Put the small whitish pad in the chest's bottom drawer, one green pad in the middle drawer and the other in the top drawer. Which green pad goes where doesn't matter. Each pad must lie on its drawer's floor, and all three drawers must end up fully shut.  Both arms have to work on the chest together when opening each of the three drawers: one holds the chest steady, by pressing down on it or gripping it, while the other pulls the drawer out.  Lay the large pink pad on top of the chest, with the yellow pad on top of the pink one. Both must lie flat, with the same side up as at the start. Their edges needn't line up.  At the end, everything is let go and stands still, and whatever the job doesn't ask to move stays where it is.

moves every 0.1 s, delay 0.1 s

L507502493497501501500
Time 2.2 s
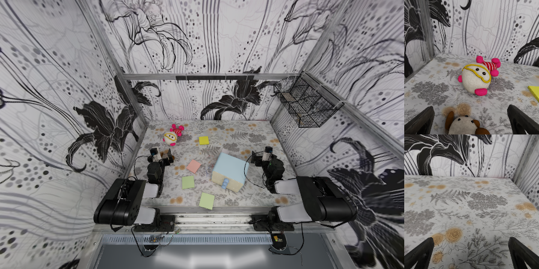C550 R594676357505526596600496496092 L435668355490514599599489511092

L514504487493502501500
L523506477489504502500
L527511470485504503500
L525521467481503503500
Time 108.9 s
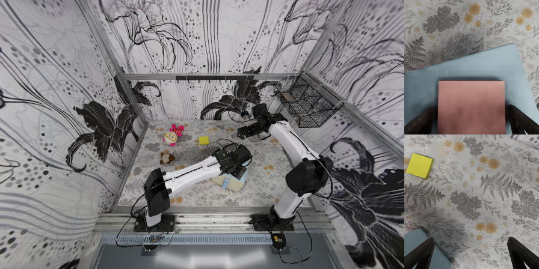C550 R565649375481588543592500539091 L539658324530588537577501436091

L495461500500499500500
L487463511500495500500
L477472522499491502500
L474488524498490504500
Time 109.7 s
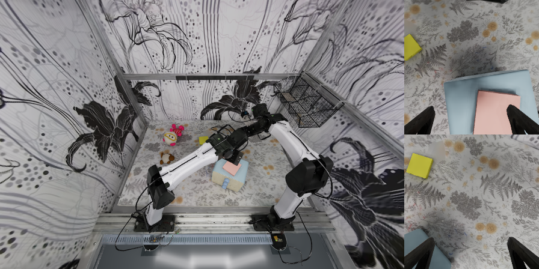C550 R565649375481588543592500539091 L532646336525588541585500448091

L480500527500490501500
L480504528500490501500
L478508535500488501500
L483505528501491501500
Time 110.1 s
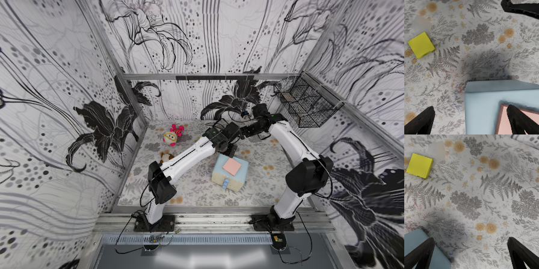C550 R565649375481588543592500539091 L526647346520588542590500457091

L485506528502491500500
L487507529503491499500
L485511535503489499500
L486512531502490500500
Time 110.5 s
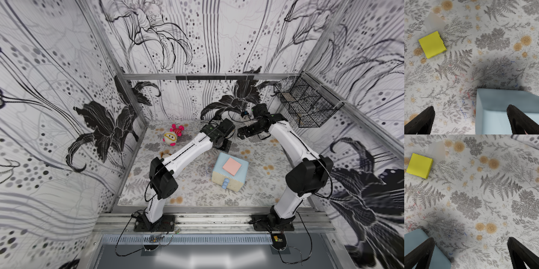C550 R565649375481588543592500539091 L521651355515589544594500466091

L485514531502490501500
L486513531502490500500
L484512536503489499500
L486507531503491499500
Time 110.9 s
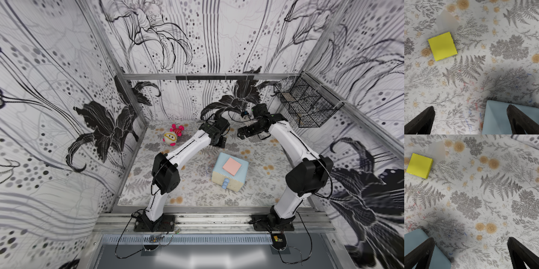C550 R565649375481588543592500539091 L516658364509589544597501477091

L487509531504491499500
L489511530504491499500
L488515534504490499500
L489512528503492500500
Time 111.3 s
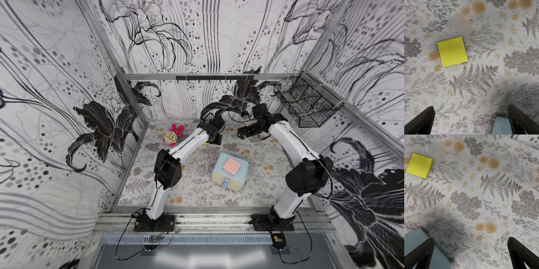C550 R565649375481588543592500539091 L511664373505589545599501486091

L488515528503492500500
L488516528503492500500
L488520531504491499500
L490516526504492499500
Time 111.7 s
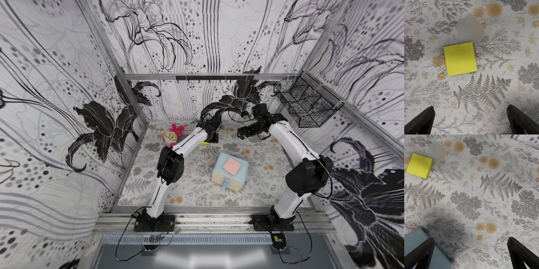C550 R565649375481588543592500539091 L507672380501589545600501494091

L489517525503492500500
L490515525504493500500
L491515525504493500500
L490514523503493500500
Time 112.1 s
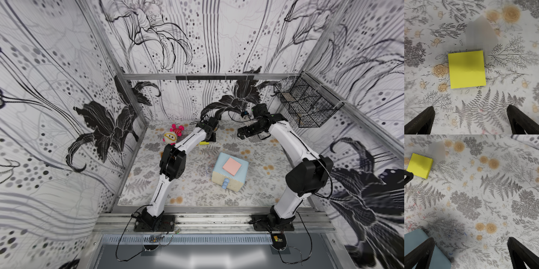C550 R565649375481588543592500539091 L504680387498589545600501502091

L491509520503494500500
L495501515503496500500
L496499512503497500500
L497499511503497500500
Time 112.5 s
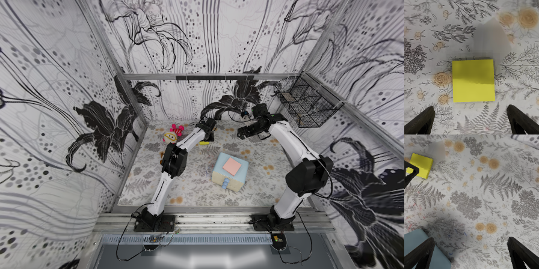C550 R565649375481588543592500539091 L501685392496589545600501507091

L496502510503497501500
L494504510502497501500
L494504511502497501500
L494502511502497501500
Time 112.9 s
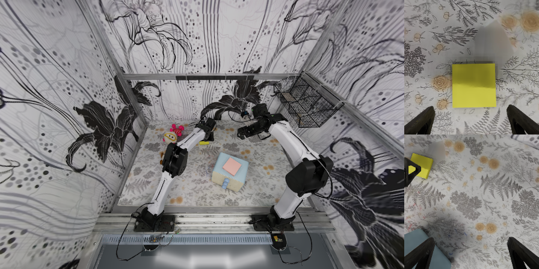C550 R565649375481588543592500539091 L501687393495589545600501509091

L495501511502497501500
L496498508502497501500
L497497505
L496497503
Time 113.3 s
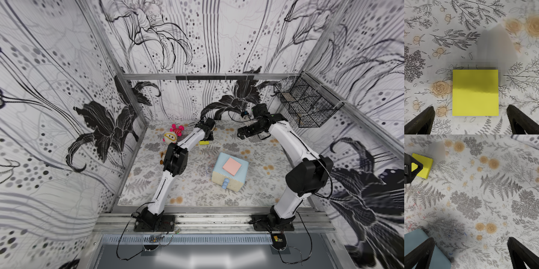C550 R565649375481588543592500539091 L500689396495589546599500511091

L496497502
L496497502
L497497502
L497497502
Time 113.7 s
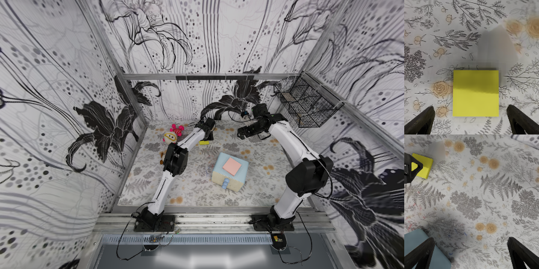C550 R565649375481588543592500539091 L500689396494588546599500511091

L497498501
L497500500
L498502499
L499502499
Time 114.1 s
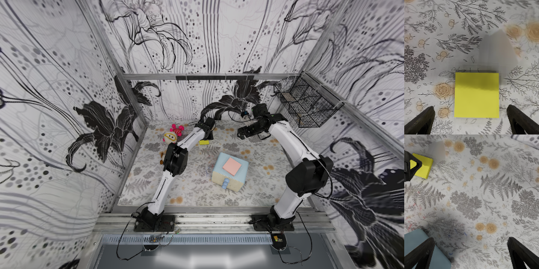C550 R565649375481588543592500539091 L500688397493588547599501512091

hold
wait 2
L503505502
L504509504500501500500
L506516507
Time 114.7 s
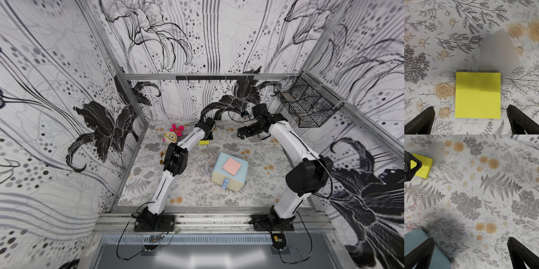C550 R565649375481588543592500539091 L499688397493588547599502512091

L507519508
L508517509501502499500
L508510508
L507505507502502499500
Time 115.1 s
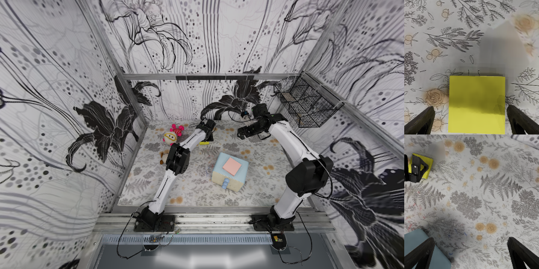C550 R565649375481588543592500539091 L500695398492589545599503512091

L507503507503502498500
L507504506503502498500
L506507504502502499500
L504509502
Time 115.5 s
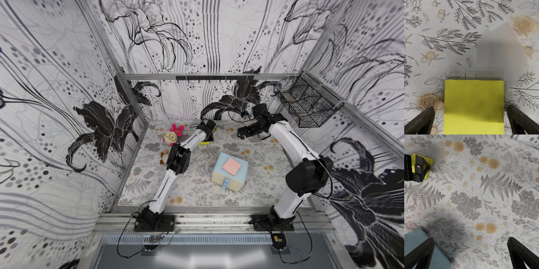C550 R565649375481588543592500539091 L501696400493588547599502512091

L503512500
L503514500
L503512500
L503510500
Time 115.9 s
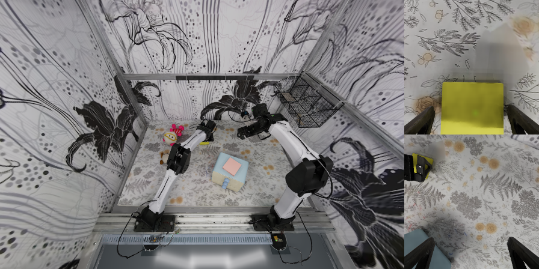C550 R565649375481588543592500539091 L501698400493588547599501512091

L502508499
L503505499
L503505499
L503504499
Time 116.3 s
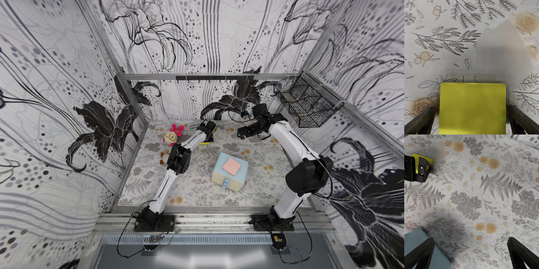C550 R565649375481588543592500539091 L501699400493588547599502512091

L503503499
L502502499
L503500499
L502500499
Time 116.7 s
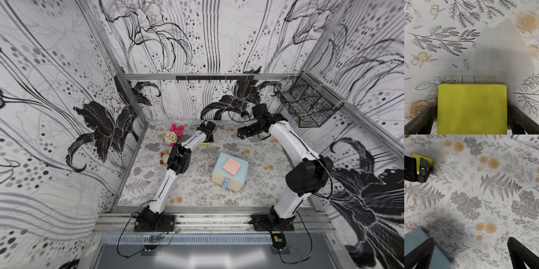C550 R565649375481588543592500539091 L501700400493588547599502511091

L501500498
hold
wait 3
L500500499500500499471
L500500498500500499471
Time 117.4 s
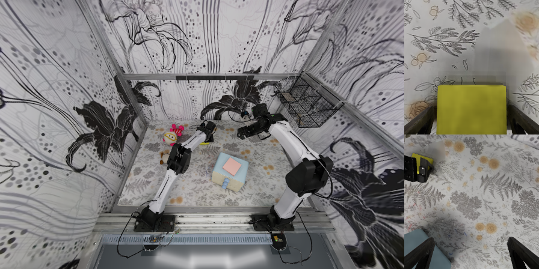C550 R565649375481588543592500539091 L502700401494588548599501511084

L499500498499500500484
L499500497499500500488
L499500497498499500488
L499500497498499500488
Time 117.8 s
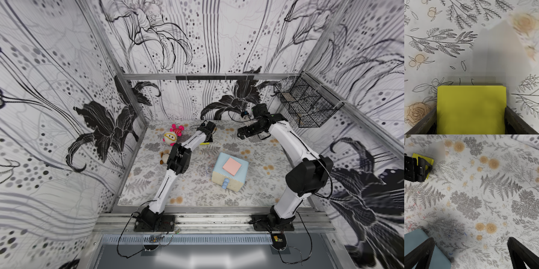C550 R565649375481588543592500539091 L502700401494587548599501510074

L499499497
L500499497
L501492496
L502486495
L504470487500501500490
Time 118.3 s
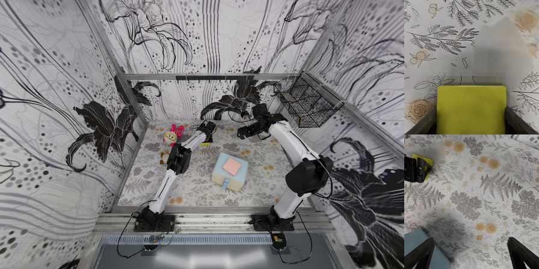C550 R565649375481588543592500539091 L502700400494588547599501511074

L506455480
L510438468502504499490
L514425465505505497490
L516418464508505496490
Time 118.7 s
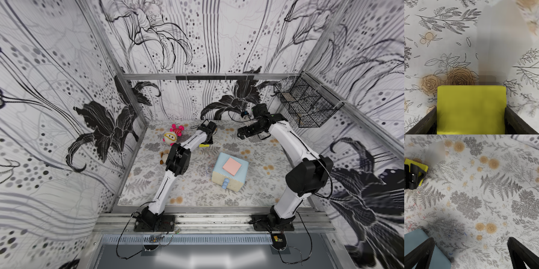C550 R565649375481588543592500539091 L502694391492591541600506508074

L516418466509505496490
L513425465507504496490
L510431463506504497490
L509436461504504498490
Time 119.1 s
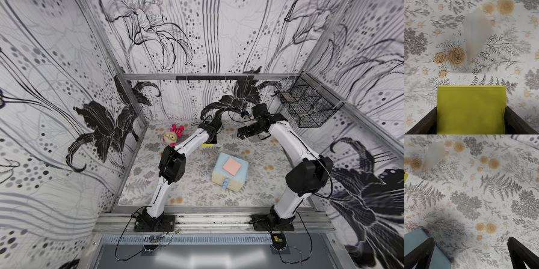C550 R565649375481588543592500539091 L507672378497590544600503501074

L510438458504504499490
L514441455505505498490
L519441453506506497490
L518444457507506497490
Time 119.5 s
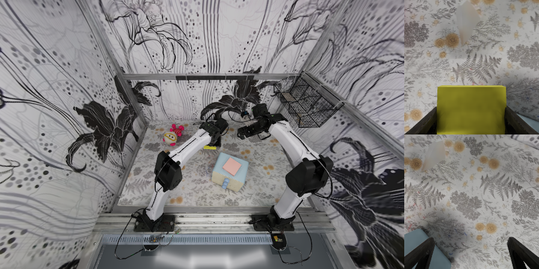C550 R565649375481588543592500539091 L512659362499591542600504493074

L515450463507505497490
L513454469507503497490
L506464483507501497490
L507464483507501496490
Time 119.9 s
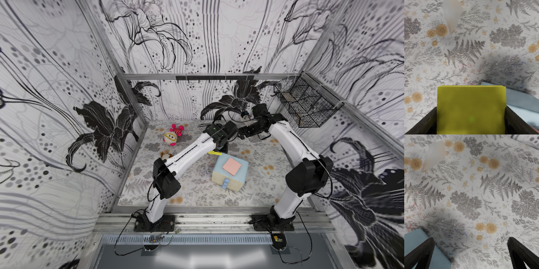C550 R565649375481588543592500539091 L518650348503591542599504484075

L509463479507502496490
L513458473508503495490
L520463469508505494490
L522472467507505495490
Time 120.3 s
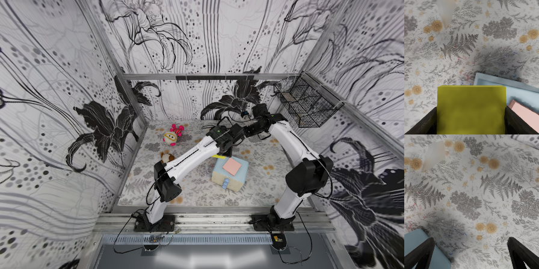C550 R565649375481588543592500539091 L522645339504591541598505480075

L520479473507504495490
L522487477507504495490
L524493479507504494490
L525498481507504494490
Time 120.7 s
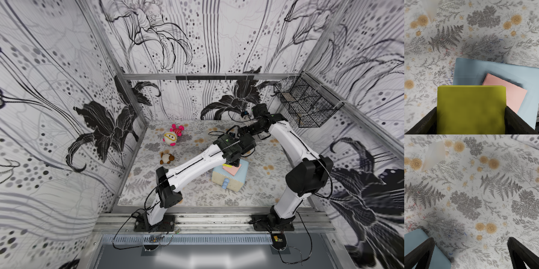C550 R565649375481588543592500539091 L529645327507591540596505471075

L520494490507502493490
L519494499508501491490
L518496506508500491490
L517499508508500492490
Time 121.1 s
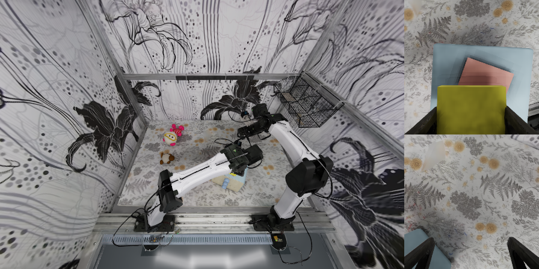C550 R565649375481588543592500539091 L534650320508592539594506466075

L516493508508500491490
L514493510508499491490
L512493511507499492490
L511492512507499492490
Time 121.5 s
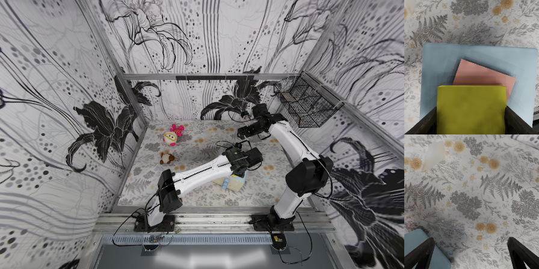C550 R565649375481588543592500539091 L536654321509591540594506465075

L510494512506499493490
L509496511506499494490
L508497510506499494490
L507499509505499495490
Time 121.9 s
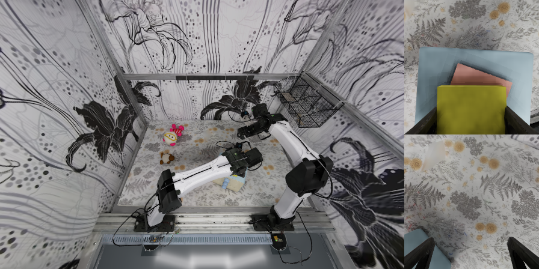C550 R565649375481588543592500539091 L537654321512590542594504466074

L506502509505499496490
L506501508504499496490
L505501508504499497490
L505501508504499498490
